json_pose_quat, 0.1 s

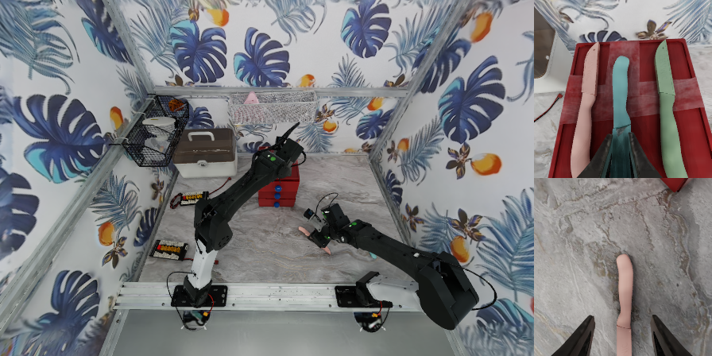R 226 -145 51, 33 36 -87, 74 -67 0, 52. L 437 17 251, 73 3 -69, -1 -100 -6, 18. Camera -127 56 862, 63 0 -77, 0 -100 0
{"right": {"position": [0.226, -0.145, 0.051], "rotation": [0.102, -0.885, -0.391, -0.231], "gripper": 0.052}, "left": {"position": [0.437, 0.017, 0.251], "rotation": [0.025, -0.918, 0.018, -0.396], "gripper": 0.018}}

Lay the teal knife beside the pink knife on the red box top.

{"right": {"position": [0.226, -0.145, 0.052], "rotation": [0.102, -0.885, -0.391, -0.232], "gripper": 0.053}, "left": {"position": [0.452, 0.011, 0.262], "rotation": [0.005, -0.908, 0.012, -0.419], "gripper": 0.000}}
